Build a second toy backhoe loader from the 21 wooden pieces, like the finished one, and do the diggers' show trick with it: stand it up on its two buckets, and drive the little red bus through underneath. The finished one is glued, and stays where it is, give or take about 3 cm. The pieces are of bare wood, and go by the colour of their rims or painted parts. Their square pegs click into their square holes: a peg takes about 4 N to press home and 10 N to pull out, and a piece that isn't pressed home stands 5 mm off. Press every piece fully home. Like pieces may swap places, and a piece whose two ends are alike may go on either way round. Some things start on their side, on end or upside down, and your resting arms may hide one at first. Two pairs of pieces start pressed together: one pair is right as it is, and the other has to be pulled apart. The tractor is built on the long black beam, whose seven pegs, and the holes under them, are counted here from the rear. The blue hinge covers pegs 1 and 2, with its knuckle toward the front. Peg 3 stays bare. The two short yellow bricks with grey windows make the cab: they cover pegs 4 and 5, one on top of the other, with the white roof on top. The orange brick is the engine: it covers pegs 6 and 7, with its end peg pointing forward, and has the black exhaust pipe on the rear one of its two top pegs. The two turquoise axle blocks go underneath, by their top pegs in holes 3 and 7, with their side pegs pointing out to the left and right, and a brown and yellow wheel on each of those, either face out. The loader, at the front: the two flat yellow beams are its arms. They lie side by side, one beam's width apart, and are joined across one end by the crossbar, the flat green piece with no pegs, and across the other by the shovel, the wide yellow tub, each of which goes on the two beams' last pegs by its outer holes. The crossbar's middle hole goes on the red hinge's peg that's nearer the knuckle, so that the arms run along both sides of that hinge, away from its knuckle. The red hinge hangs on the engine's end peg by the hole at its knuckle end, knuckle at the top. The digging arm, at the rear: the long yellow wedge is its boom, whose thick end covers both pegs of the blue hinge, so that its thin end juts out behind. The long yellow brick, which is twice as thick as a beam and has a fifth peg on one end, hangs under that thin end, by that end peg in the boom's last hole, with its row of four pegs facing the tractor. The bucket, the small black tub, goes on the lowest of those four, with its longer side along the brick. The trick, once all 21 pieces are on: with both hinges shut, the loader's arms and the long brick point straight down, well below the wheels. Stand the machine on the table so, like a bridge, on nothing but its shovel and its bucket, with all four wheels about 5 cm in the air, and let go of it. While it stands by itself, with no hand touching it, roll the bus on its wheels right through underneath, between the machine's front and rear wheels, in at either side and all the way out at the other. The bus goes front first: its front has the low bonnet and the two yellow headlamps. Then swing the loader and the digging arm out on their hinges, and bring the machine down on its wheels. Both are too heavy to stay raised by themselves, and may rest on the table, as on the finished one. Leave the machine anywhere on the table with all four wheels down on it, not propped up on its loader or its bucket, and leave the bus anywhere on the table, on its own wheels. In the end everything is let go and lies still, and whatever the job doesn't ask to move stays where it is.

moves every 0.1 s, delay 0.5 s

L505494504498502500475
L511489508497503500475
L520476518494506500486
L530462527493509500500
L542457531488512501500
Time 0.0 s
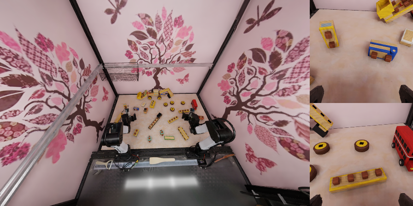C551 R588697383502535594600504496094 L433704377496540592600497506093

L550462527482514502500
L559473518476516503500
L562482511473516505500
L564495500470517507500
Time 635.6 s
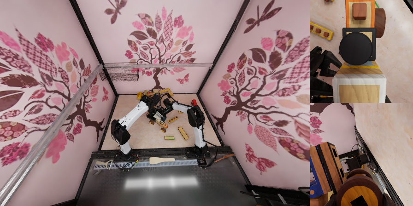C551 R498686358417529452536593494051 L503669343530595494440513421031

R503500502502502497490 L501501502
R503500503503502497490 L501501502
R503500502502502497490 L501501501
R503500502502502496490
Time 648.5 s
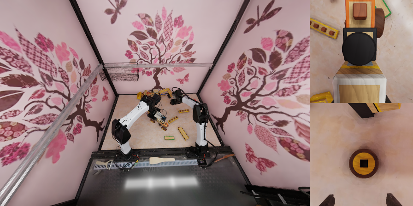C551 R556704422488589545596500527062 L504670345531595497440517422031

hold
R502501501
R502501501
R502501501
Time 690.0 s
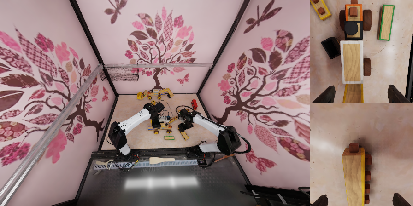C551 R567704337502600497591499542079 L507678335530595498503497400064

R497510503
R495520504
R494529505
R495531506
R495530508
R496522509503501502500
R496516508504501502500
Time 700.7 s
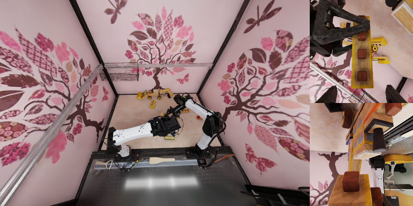C551 R526674347426557465541499409043 L516648334509560579426558465058

L502505503
L505509506
L509516512
L512520518501500500500
L514522521
L515522522
L514517518
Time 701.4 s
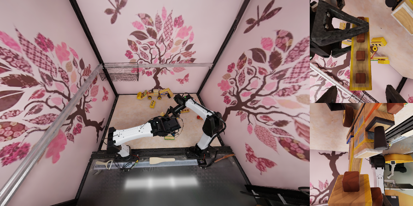C551 R526674347425557466541499409043 L516649335509560579426558465058

L513513513499503499500
L513510509498504499500
L512510507498504500500
L510510505498504501500
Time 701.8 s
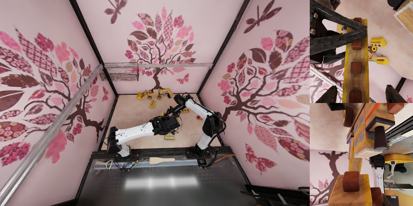C551 R526674347425557466541499409043 L517653340507559580427558464058

L509510502498503501500
L508509500498503501500
L508508500497503501500
L507508500497503502500
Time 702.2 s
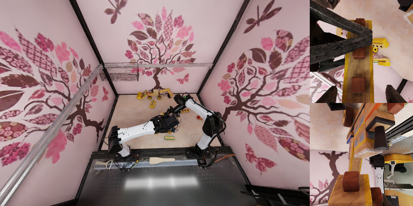C551 R526674347425557466541499409043 L518656345507558581428560464058

L507508500497503502500
L507508500498503502500
L507507500498503501500
L506507500498503501500
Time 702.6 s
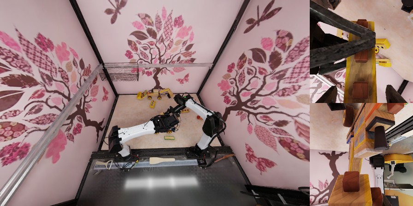C551 R526674347425557466541499409043 L518656345508558581428560464058

L506507500498503501500
L506507500498503501500
L506506500498502501500
L506506500498502501500
L506506500497502501500
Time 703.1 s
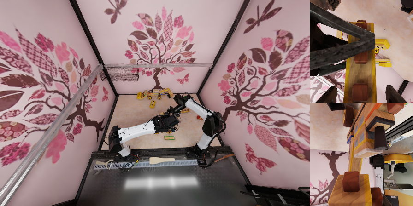C551 R526674347425557466541499409043 L518656345508558581428559465058

L506506500497502501500
L506506500498502501500
L506506500498502501500
L506505500498502501500
L506505500498502501500
L506505500498502501500
L506505500498502501500
L506505500498502501500
L506504500498502500500
L504502500
L503499500
L502498500
L502498500
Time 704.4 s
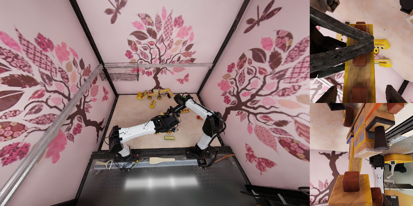C551 R526674347425557466541499409043 L519657345508558581427559465058

L502498500500501499460
L502498501500501499460
L502498501500501499461
L500499500499501500470
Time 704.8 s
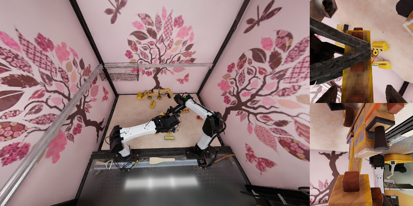C551 R526674347425557466541499409043 L520659345508560580426557465058

L500499500499501500470
L500499500499501500470
hold
hold
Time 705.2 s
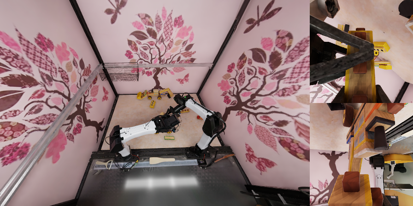C551 R526674347425557466541499409043 L520658345509559580427558465031

hold
hold
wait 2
R498499499501499501514
R497499498501499501513
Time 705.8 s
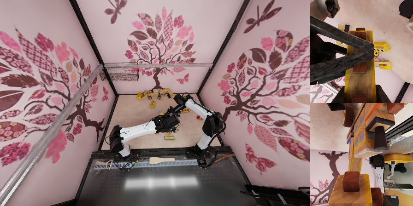C551 R526674347425557466541499409043 L520658345509559580427558465031

R497499498501499501512
R498500498 L500497500
R506493503 L501495501
R512486506502500499500 L501495501502499499490
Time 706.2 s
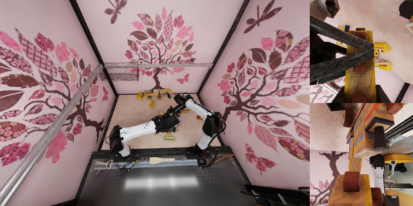C551 R526674347425557466541499409043 L520658345509560580427558465031

R520482509506500500500 L501495501502499499490
R526485510509500499500 L501495501502499498490
R533496511515498497500 L506497500501496494490
R537501514523495494500 L511499499500493490490
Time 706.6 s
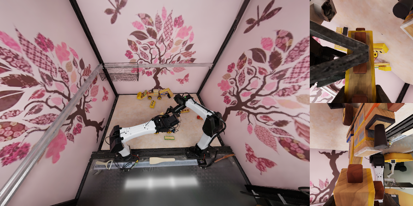C551 R526673347424556466541499409055 L520659345509562578425556464031

R548505519531493487500 L519503500498487481490
R558507523535491481500 L524509501495481475490
R566508525538490477500 L531516499493475467490
R570510524539489475500 L536519497491470461490
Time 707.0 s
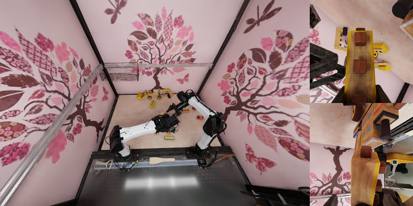C551 R531667352422556471540507409055 L520659345509562578425556464031

R573512521537487472500 L537522494491466457490
R575515519536486470500 L537524493491464455490
R577519517532486466500 L535526491491462455490
R579522515530486464500 L534527490492461455490
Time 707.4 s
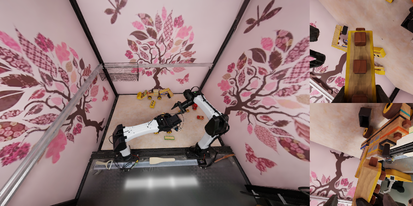C551 R546666361428569487545531416055 L525662346508563577443566452031

R581520513527486462500 L532529489492460455490
R583518511525486461500 L530531488493459456490
R585515507521487459500 L528533487493459457490
R586514504518487457500 L527534487494459458490
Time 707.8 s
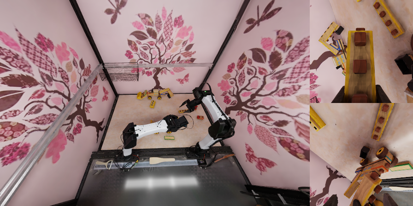C551 R565665367443582506558545432055 L535668345509566575482575436031

R583511499513488457500 L525536486495458459490
R581508496510489457500 L523538485495458460490
R566511497507492464500 L521540484496457460490
R552517498505494471500 L517541483496457461490
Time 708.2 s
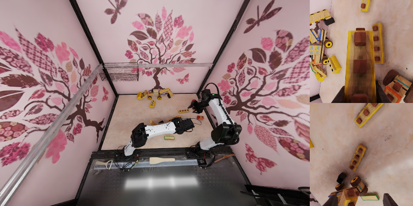C551 R590670370470592525579539453055 L547679342509568573543563435031

R535519501503496480500 L514542483497460465490
R526517503503498486500 L511543483498463468490
R519509505504500489500 L506541486499473477490
R515503505504501491500 L502528491500482487490
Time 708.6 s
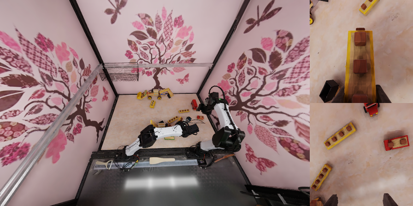C551 R611672368498594533592515465055 L556691339507569572584535458031

R512499504503502492500 L500516495501490493490
R511498503503503493500 L498508497502495497490
R511499502502503493500 L498505497502497500490
R510499502502503494500 L497505497
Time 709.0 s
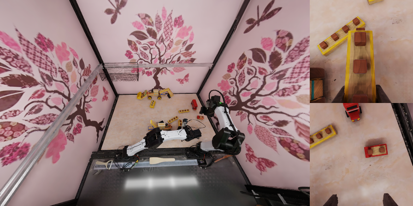C551 R617679367506594534595505470055 L562704334503570571599505490031

R510499501502503494500 L497505497502499502490
R510499501502503494500 L496506497502500503490
R510499501502503494500 L496506497502500503490
R510499501502503494500 L496506497502500503490
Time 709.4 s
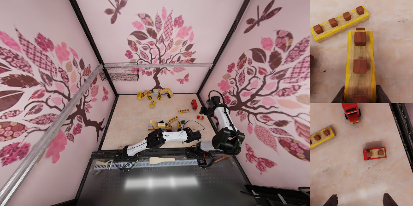C551 R617679368506593535596504471055 L562706334503570571600497498031

R510499501502503494500 L496506497502500503490
R510499501502503494500 L496506497502500503490
R511499501502503494500 L496506497502500503490
R509500501502502494500 L496506497502500503490
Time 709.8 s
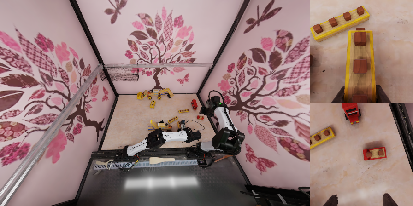C551 R617679368506593535596504471055 L563706334503570571600496499031

R506501500501502496500 L496505498502500503490
R505501500500501497500 L497503499502500503490
R504501500 L497502501502499502490
R503501500 L497501503502499502490
R503501501 L497501503502499502490
R503501500 L497501503502499502490
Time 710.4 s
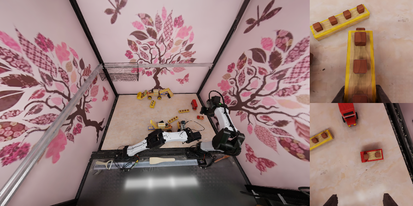C551 R619678368510593536595502470055 L562707333503570571600497499031

R503501501 L497500503502500502490
R503501501 L497500503502500502490
R503501501 L497500503502500502490
R503501501 L497500503502500502490
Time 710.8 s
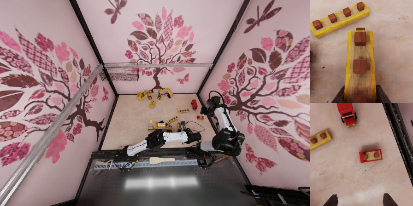C551 R619678368510593536595501470055 L562707332503570571600497499031

R503501500 L498499503502500502490
R503501501 L498500503502500502490
R502501500 L498499503502500502490
L498499503502500502490
L498499503502500502490
L498499503502500502490
L498499503502500502490
L498499503
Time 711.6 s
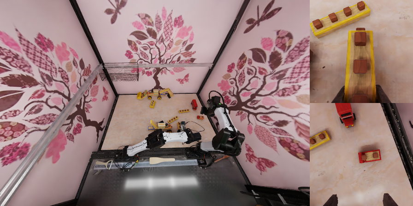C551 R619678368511592536595500469055 L562708332503570571600497499031

L498500502
hold
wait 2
R499501501 L499503501
R498501502 L500506501
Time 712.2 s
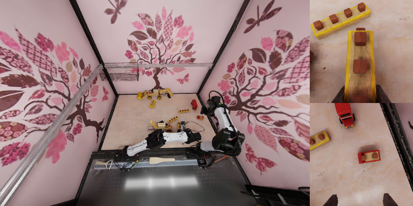C551 R620678368512592536595500469055 L562708333502569572600498499031

R498501502 L500508500
R498501502 L499508500
R499501501 L499506500
L500503500
hold
R498501501
R498501501
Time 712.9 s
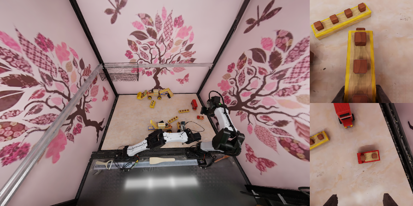C551 R620678368512592537595499469055 L562709333502569572600499499031

hold
hold
hold
hold
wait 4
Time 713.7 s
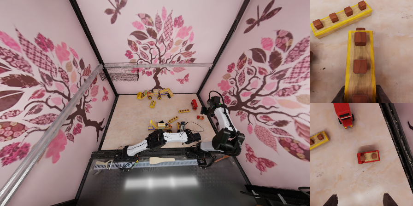C551 R620678368513592537595499469055 L562709333502569572600499499031

hold
hold
hold
hold
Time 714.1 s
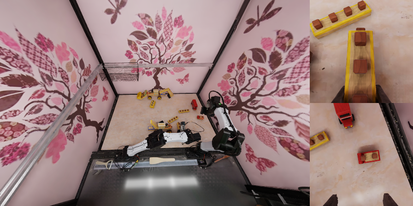C551 R620678368512592536595500469055 L562709333502569572600499499031

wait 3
R508497497500503500500 L499491500
R515493494500506500500 L499481500501499500490
R529487487500512500500 L500479499
R541480482501517500500 L502478498501498498490
R541485482501516500500 L502496498501498497490
R534495483501513500500 L501514498
R519507487499507500500 L501523498
R511513492499504500500 L502526499
R505512495 L504518499500498497490
R504506497 L505510499500498496490
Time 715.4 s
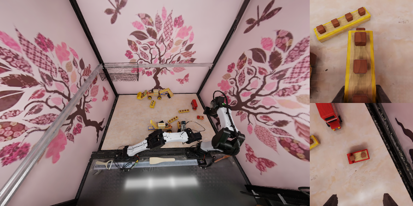C551 R631675365517592535590500456055 L562705333501568573600499499031

R505499499 L505504499500499496490
R505498499 L504502499500499496490
R505499498 L503503499500499497490
R504499498 L503501499
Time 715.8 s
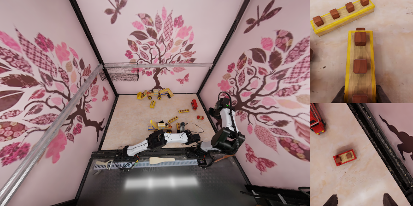C551 R634679362519593532587500451055 L561714332499568573600502500031

R504499498 L502501499
R504499498 L502501499
R504499498 L501501499
R504499497 L501501498
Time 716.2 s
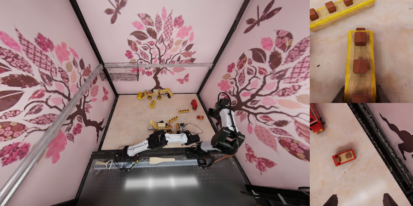C551 R635679362519593533587500451055 L562715333500568573600500500031

R504499498 L501501499
R503499498
R503499498
R503499498
R503499498
R503499498
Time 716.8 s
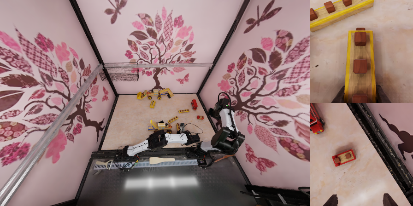C551 R635679362519593533587500450055 L562715333500568573600499500031

R503499498
R502499499
hold
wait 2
R499499499500499500500 L501502498498501500490
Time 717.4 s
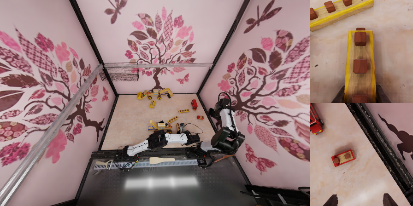C551 R636679362519592533586500450055 L562715333501568573600498501031

R499499499500498500500 L501503497
L501502497
L501503497
L501503497
L501503497
L501502497
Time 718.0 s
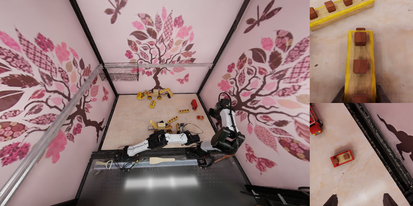C551 R636679362520592533586499450055 L562715333501568573600498501031

L501503497
L501503497
L501503497
L501503497
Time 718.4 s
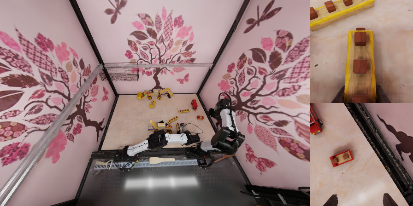C551 R636679361520592533587499450055 L562715333501568573600498501031

L501503497
L501502497
L501502497
L501502497
R500495493500502501500 L501492497
R502489488500504501500 L501482497
R504477476500507501500 L500466497
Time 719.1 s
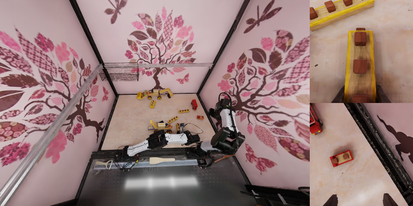C551 R636678361520592533587499451055 L562715333501568573600498501031

R506467467501510500500 L501450498
R505456459501512500500 L500463503499500499490
R501452453501513500500 L497483507
R498469458500511501500 L494503507
R497489465499509502500 L495511507
R497507479498505503500 L499505507
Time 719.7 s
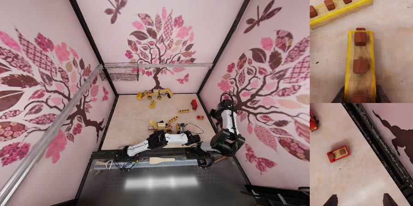C551 R637676356520593531585499447055 L562714331501570572600499500031

R499516490498502503500 L502500508502499497490
R499514498 L501499508
R501507502 L500500508
R503500504 L499502507
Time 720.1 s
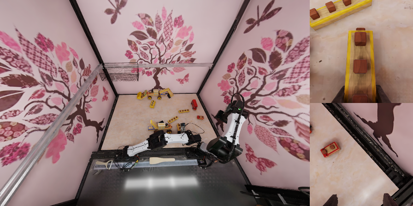C551 R640662341527591531576499435055 L562714330500571570600501500031

R503499504 L498503506
R503499504 L497503506
R503499504 L497503506
R503499504 L497503505
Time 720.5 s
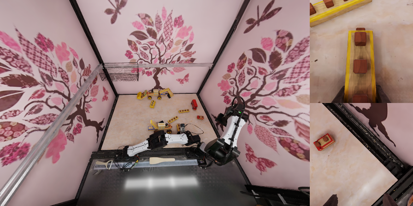C551 R639666337525593527574500433055 L563715331501570572600498500031

R503500504 L497503505
R503500504 L497503505
R502500503 L497503505
R502501502 L497503505
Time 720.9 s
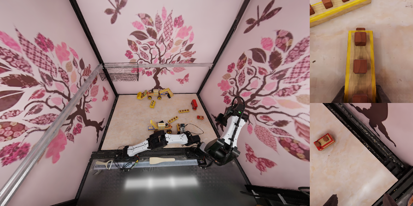C551 R639666337525593528574500433055 L563715331502569572600497500031

R502501502 L497503505
R502501502 L497503505
R501501502 L497503505
R501501502 L497503503
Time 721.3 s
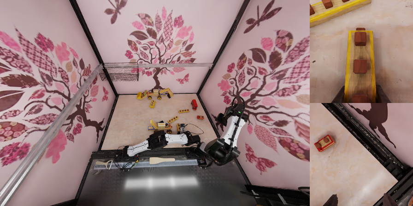C551 R639666338525592529575500433055 L563715331502569572600497500031

R501501502 L498503502
R501501502 L498503502
R501501502 L498503502
R501501502 L498503502
L498503502
L498502502
L498502502
L498503502
L498503502
L498502502
L498502502
L498502502
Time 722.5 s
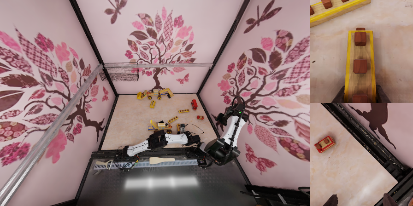C551 R640666338525592529575500433055 L563716331502569572600498500031

L498503502
L498502502
L498502502
L498503502
L498502501
L498502502
L498502502
L498502501
R493500505499497499500 L497503503499499501534
R486499511499493499500 L496503505498499501534
R471499521499485499500 L496503505499499501530
R462498526499480499500 L498498505
R471498519499485499500 L499496502
R486498508500493499500 L499496502
R498498500 L499496502
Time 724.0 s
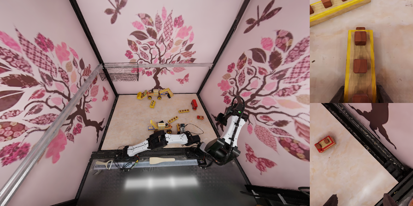C551 R638666340525592529577500436055 L562717331501571571600498500063

R501498498 L499496502
R501498498 L499496502
R501498498 L499496502
R501498498 L499496502
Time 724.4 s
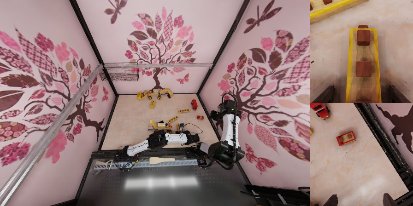C551 R627666347519592533587500451055 L562717332501571571600498500065

R501498498 L499496502
R501498498 L500496502
R501498498 L500496502
R501498498 L500496502
R501498498 L500496502
R501498498 L500496502
R501498498 L500496502
R500498498 L500496502
R500498499 L500496502
L500496502
L500496502
L500496502
L501496502
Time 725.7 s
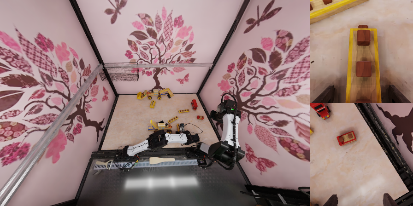C551 R627666347519592533587500451055 L562717332501571571600498500065

L501497501
L502497501
L502497501
L502497500
